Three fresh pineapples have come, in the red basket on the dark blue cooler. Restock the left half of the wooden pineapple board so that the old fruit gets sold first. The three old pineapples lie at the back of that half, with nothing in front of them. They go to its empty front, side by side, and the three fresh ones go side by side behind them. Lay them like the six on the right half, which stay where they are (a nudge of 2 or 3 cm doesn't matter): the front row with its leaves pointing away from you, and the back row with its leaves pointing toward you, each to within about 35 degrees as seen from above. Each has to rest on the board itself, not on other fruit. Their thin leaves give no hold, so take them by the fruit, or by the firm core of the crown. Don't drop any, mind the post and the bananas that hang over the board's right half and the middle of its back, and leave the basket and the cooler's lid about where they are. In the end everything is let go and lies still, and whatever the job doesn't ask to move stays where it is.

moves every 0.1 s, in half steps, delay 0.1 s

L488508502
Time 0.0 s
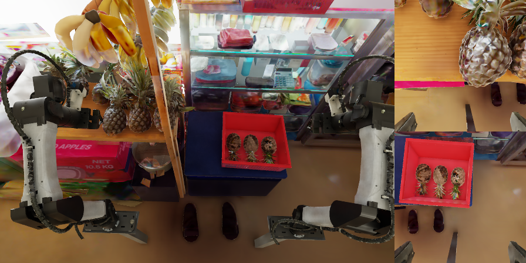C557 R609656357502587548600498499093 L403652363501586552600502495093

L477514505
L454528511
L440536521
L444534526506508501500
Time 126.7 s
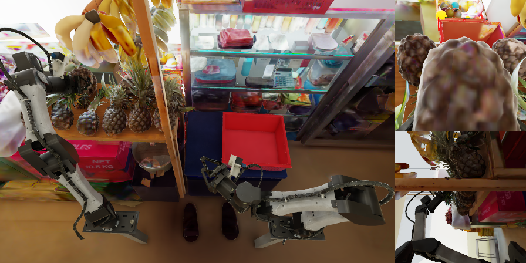C557 R503672329433502574502600499093 L381656413526567569597482481082

L515454577528506512490
L515456589530508515490
L514446581534508515490
L521456574532510513490
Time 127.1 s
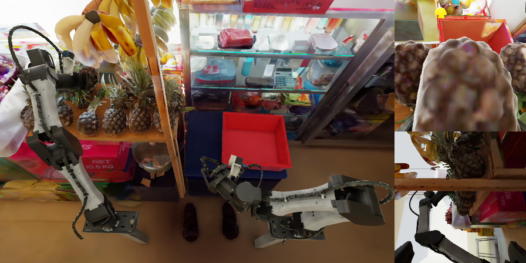C557 R503672329433502574502600499093 L383663422526570567597483480082

L528458571532510513490
L533462580532512515490
L528452571534510513490
L529460563530510513490
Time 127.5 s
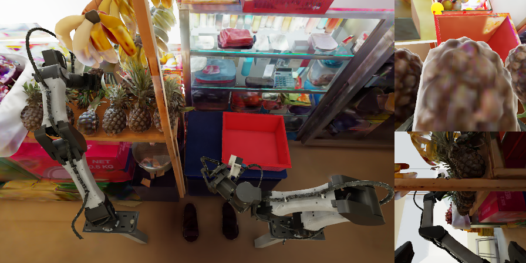C557 R503672329433502574502600499093 L387670428526572564596485478082

L530466555528506512490
L525460548529506510490
L518476541521502507490
L515478533517498507490
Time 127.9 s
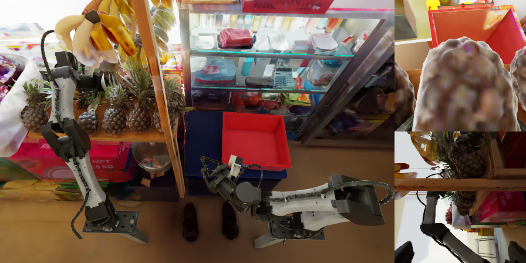C557 R503672329433502574502600499093 L391677431525575561596488476082

L507474531517496507490
L506472529518496505490
L506468529518496505490
L506472527516496504490
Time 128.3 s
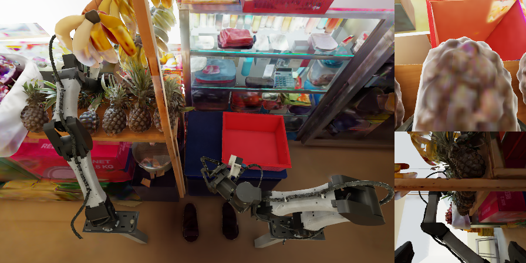C557 R503672329433502574502600499093 L393683432521578559597489480082

L507474523514498504490
L507476521512498502490
L505476521512500502490
L505482519512500502490
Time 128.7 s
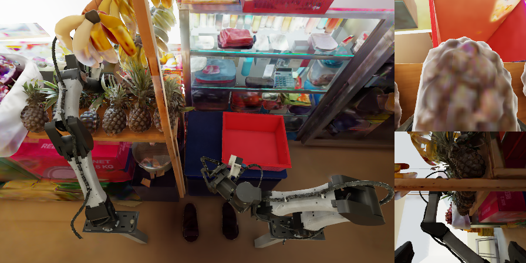C557 R503672329433502574502600499093 L393684432519579558598489482082

L507486519510500501490
L507492519508498503490
L508490517508500503490
L508490517508500503490
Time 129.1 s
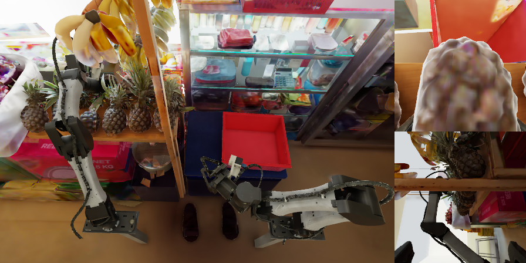C557 R503672329433502574502600499093 L393684432519579558598489483082

L508490517508502503490
L508490517508502503490
L508490517508502503490
L508490517508502503490
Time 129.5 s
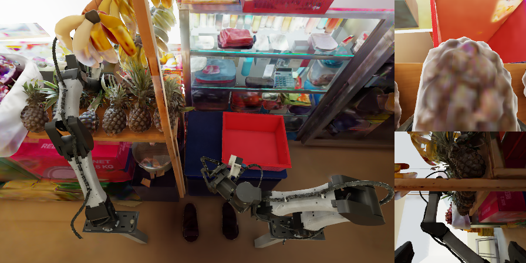C557 R503672329433502574502600499093 L393684432519579558598489483082

L508490517508502503490
L506490515508502501490
L504492513508502501490
L502492510506502499490
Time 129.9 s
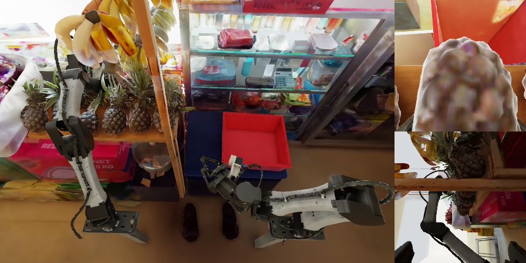C557 R503672329433502574502600499093 L393684433517579559598491483082

L501492508
L499492504
L499492504
L500492502
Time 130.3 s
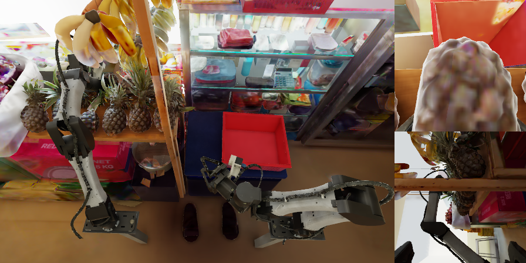C557 R503672329433502574502600499093 L394684434517578560598491483082

L500492502
L500492502
L500492500
L500492500
L500492500
L498494500
L500494500
L502494500
L502494500
L500494500
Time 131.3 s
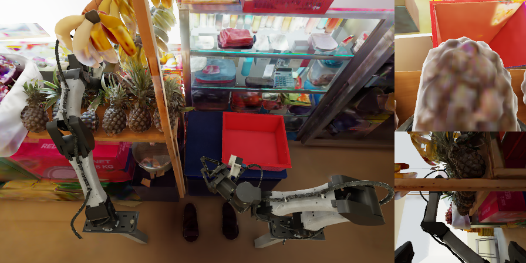C557 R503672329433502574502600499093 L394684434518578560598491482082

L500494500
L500494500502500500514
L500494500502500500511
L500494500502500500511
L498506490494498501500
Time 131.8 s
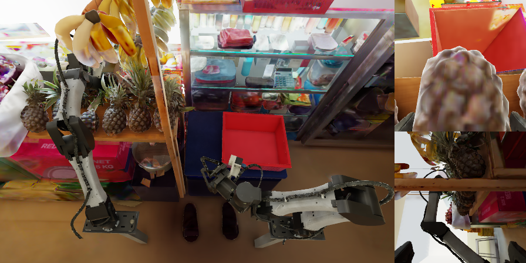C557 R503672329433502574502600499093 L394681437519574564598492481092

L499516482490498501500
L499518480488498500500
L499520480488498500500
L499518482488498500500
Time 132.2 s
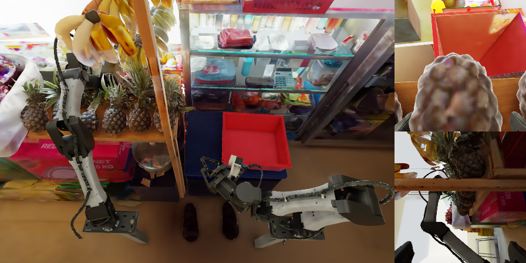C557 R503672329433502574502600499093 L394681437519574564598492481092

L498502486494498499500
L499484490500498498500
L499452490509502497500
L498422490517504496500
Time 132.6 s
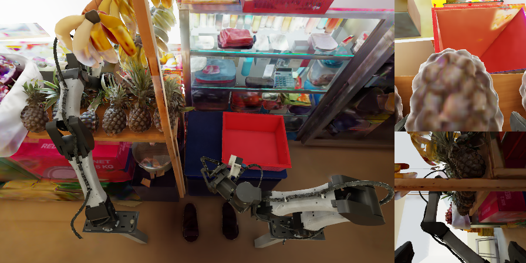C557 R503672329433502574502600499093 L393681435518576562598491482092

L500400488527512496500
L500384488535518495500
L499400490533518497500
L499430496526518500500
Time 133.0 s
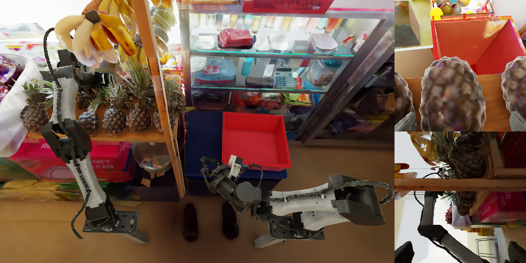C557 R503672329433502574502600499093 L393670433523570568597490478092

L501470504516514500500
L501494508508510501500
L497498510506506501500
L495500509506502501500
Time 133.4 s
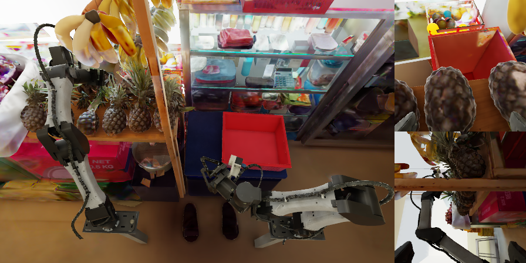C557 R503672329433502574502600499093 L394663431528564571595491471092

L493500509506502503500
L492500511
L493500509
L493502507
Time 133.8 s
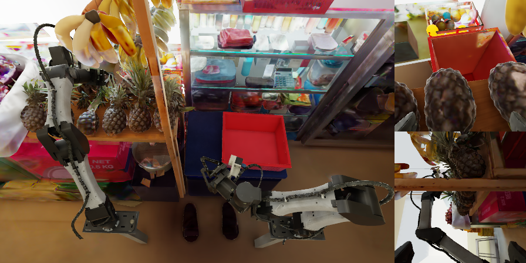C557 R503672329433502574502600499093 L394663432528564572595492470092

L495504505
L497508504
L500508502
L502508500
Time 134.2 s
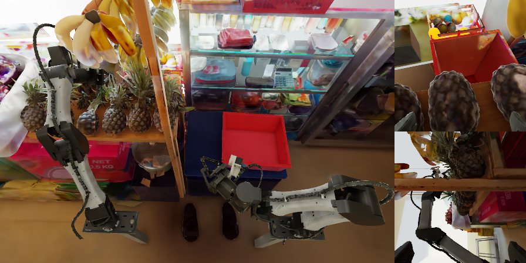C557 R503672329433502574502600499093 L393663433527562573595493470092

L502506500
L502506500
hold
hold
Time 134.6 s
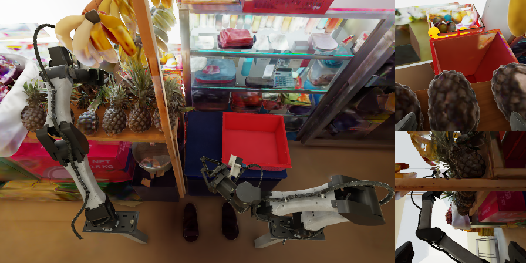C557 R503672329433502574502600499093 L393663433528563573595493470092

hold
hold
hold
hold
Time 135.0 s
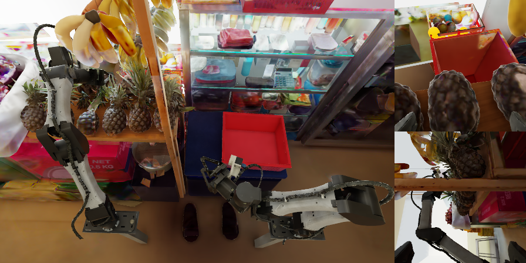C557 R503672329433502574502600499093 L393663433528563573595493470092

hold
hold
hold
hold
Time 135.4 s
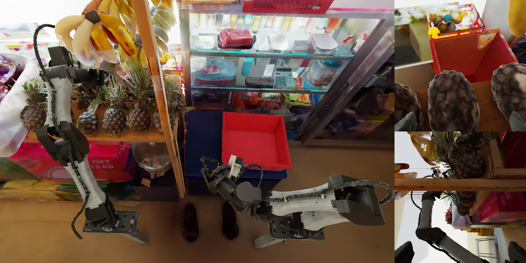C557 R503672329433502574502600499093 L393663433528563573595493470092

hold
hold
hold
hold
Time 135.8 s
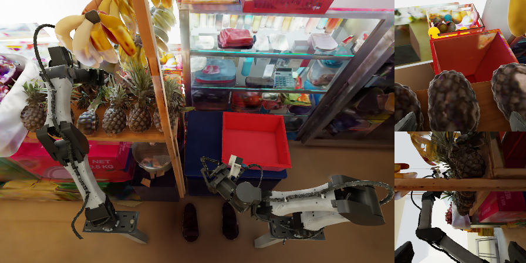C557 R503672329433502574502600499093 L393663433528563573595493470092

done
